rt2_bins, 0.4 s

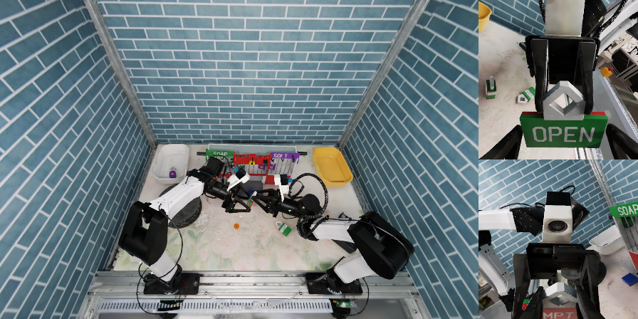R 246 -8 244, 25 95 18, 86 -14 -49, 32. L 229 20 218, -30 -91 -28, -84 11 54, 86. Camera -126 60 893, 64 -1 -77, 0 -100 1

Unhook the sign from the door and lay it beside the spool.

0 127 128 128 128 128 129 255 128 128 128 128 128 128 171
